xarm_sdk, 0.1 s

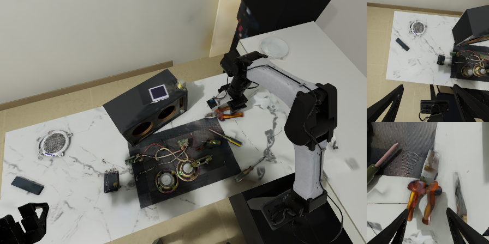R 434 -290 46, -5 8 -100, 100 1 -5, 73. L 278 359 307, 46 1 -89, 0 -100 -1, 95. Camera 171 40 720, 37 -17 -91, -41 -91 0
right.set_servo_cartesian([434.0, -290.1, 46.3, -177.3, -4.9, 90.4])
right.set_gripper_position(658)
left.set_servo_cartesian([278.3, 359.1, 307.5, -179.3, -27.2, -0.1])
left.set_gripper_position(850)

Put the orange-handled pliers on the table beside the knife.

right.set_servo_cartesian([428.4, -277.9, 67.9, -179.1, -5.6, 86.6])
right.set_gripper_position(665)
left.set_servo_cartesian([278.4, 359.0, 307.6, -179.3, -27.3, -0.1])
